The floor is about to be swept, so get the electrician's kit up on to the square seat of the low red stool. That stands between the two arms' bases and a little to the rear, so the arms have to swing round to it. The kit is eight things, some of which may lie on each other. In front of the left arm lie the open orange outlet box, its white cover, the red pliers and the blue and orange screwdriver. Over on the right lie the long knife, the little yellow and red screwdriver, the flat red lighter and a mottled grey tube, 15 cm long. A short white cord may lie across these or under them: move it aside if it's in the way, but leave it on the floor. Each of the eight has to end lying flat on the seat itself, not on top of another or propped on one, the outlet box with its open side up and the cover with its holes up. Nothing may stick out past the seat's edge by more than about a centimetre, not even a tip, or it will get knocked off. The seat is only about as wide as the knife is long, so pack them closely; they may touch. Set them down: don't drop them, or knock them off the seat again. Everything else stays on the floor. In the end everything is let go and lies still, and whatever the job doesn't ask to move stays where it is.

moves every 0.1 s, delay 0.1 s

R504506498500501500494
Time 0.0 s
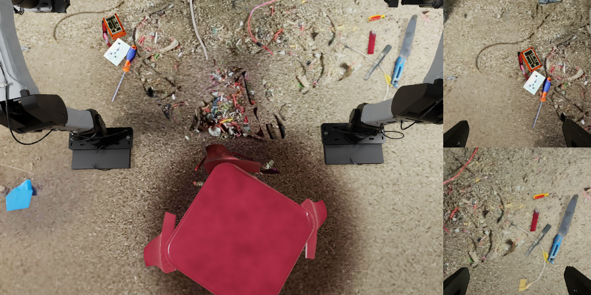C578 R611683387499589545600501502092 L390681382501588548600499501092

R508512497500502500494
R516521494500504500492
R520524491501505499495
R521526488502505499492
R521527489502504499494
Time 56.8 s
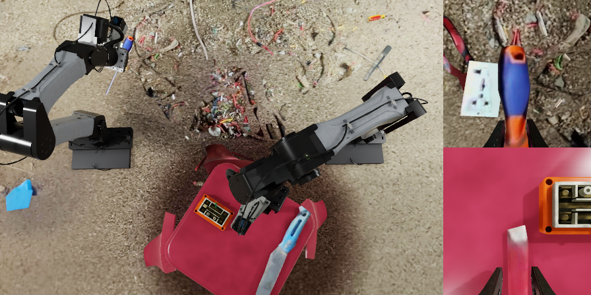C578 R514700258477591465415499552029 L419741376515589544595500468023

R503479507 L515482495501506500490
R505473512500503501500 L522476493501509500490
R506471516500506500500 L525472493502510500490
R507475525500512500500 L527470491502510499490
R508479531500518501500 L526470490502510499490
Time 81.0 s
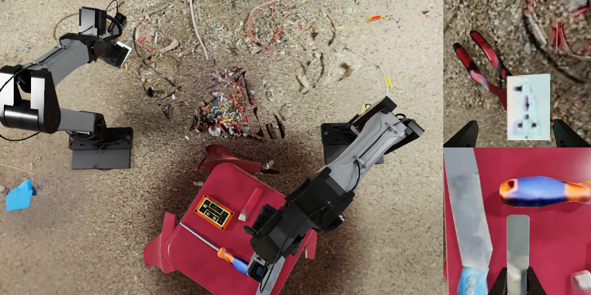C578 R522699237480592467414499551019 L407747386496589546586527456075

R504496504 L505513501499501496500
R504493505 L504512501499501497500
R504494505 L503511500
R504495505 L503508501
R504497505 L503508501
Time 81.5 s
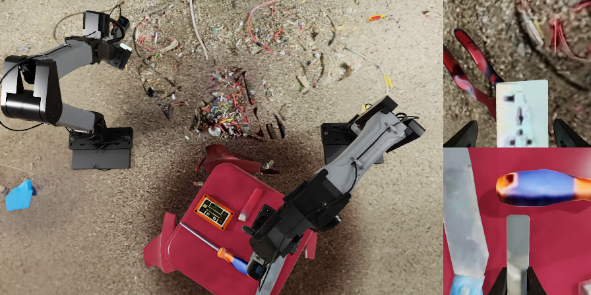C578 R522701237479592467414499551019 L408752387498589546586525455075

R504499504 L503508501
R504500504 L503508500
R504499505 L502505500
R504499504 L502502500
R504499504 L502501500
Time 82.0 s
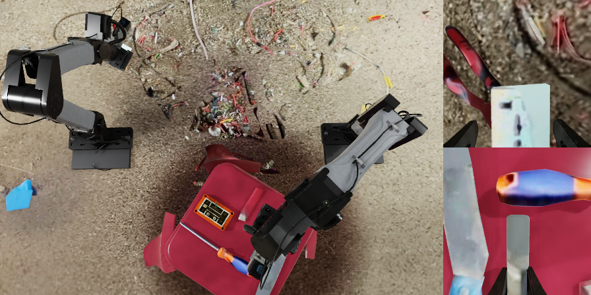C578 R522702237478591466414499551019 L408755387498589545586525456075

R504499505 L502501500
R504499504 L502500500
R504499504 L502501499
R504499504 L502501499
R504499504 L502500499
R504499504 L502500500
R504499504 L502500500
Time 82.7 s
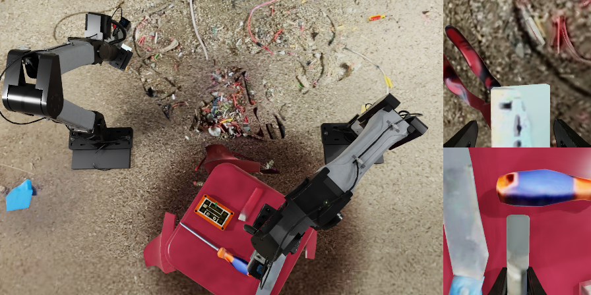C578 R522702237478591465414498551019 L408755387498589545586525456075

R503499504 L502500500
R502499503 L502500500
R501499502 L502500500
R501499502 L502500500
R501499502
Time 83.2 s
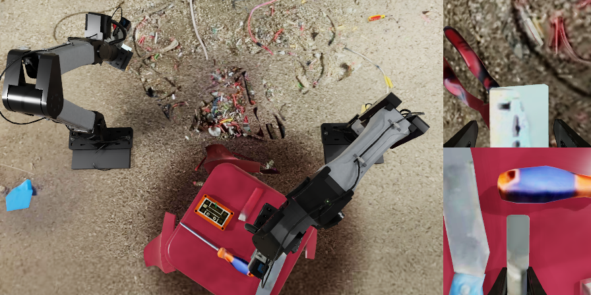C578 R523702238478591465414498551019 L409755387499589545586524455075

R501499502
R501499502
R501499502
R501499502
R501499502
R501499502
R501499502
R501499502
R501499502
R501499502
R501499502 L500500500500500500460
L500500500500500500460
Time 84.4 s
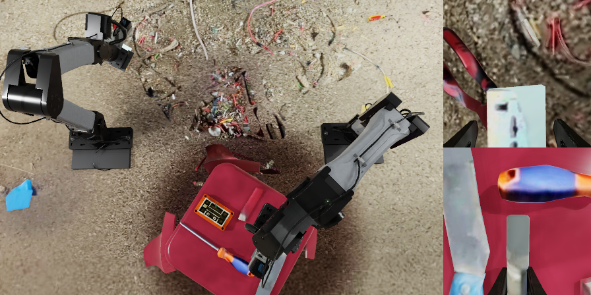C578 R523702238478591466414499551019 L409755387500589545586523455064

L500500500500500500460
L500500500500500500460
L500500500500500500460
L500499500500500500460
L500493500
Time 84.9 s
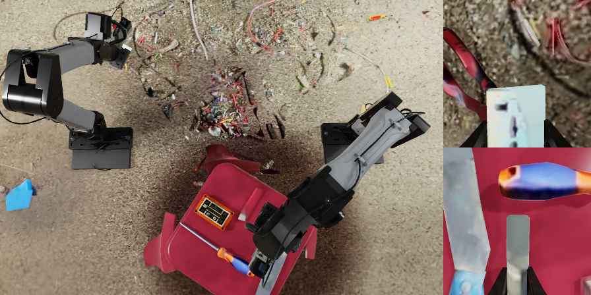C578 R523702238478591466414499551019 L409755387500589545586523455052

L500487500
L500476501
L500465505
L501457511506500499490
L502454515508500499490
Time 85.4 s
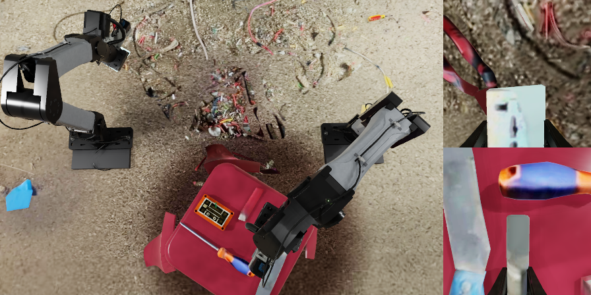C578 R523702238478591466414499551019 L409752384499592539586520453052

L502462513507500499490
L502469511506500499490
L501477509506500500490
L501482509506500499490
L501484509505499500490
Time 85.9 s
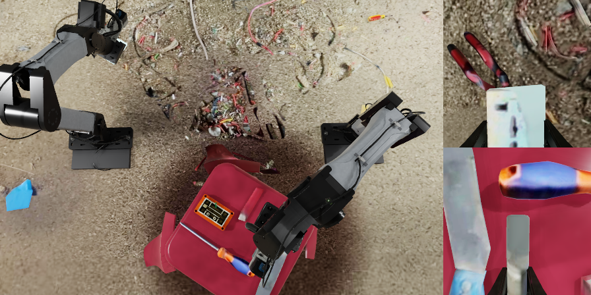C578 R523701238478591466414499551019 L409743385499591541586521454052

L501485508505500500490
L500485508505499500490
L500486508505499500490
L500486508505499500490
L500486508505499500490
L500486508505499500490
L499486508505499500490
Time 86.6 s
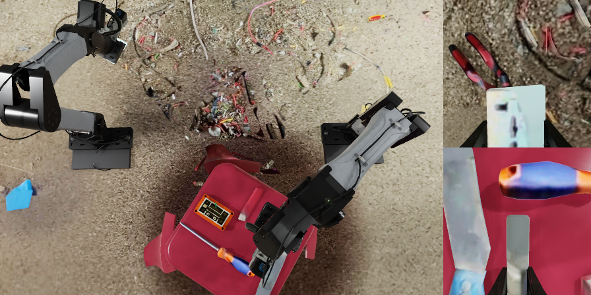C578 R523701238478591466414499551019 L409743385500591541586521454052

L500488507504500500490
L499492504
L499495502
L499496502
L499496503
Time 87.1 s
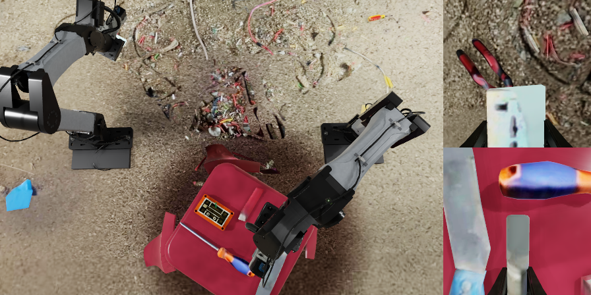C578 R523701238478591466414499551019 L409741387500590543586522455052

L499496503
L499496503
L499496503
L499496503
L500496502
L500497502
L500497501
L500498501
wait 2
R499499500500500500514
R499499500500500500510
R499499500500500500508
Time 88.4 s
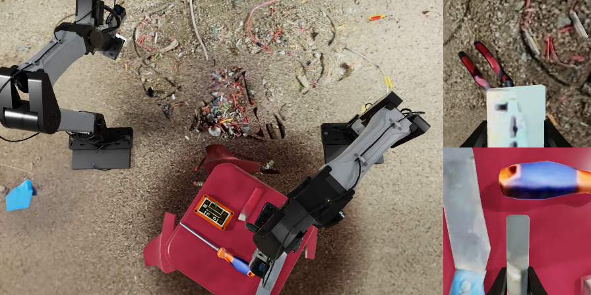C578 R523702238478591466414499551025 L409740387500590544586522455052

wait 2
R498499499
R499494500
R500490502
R501482504500501501500
R501477505
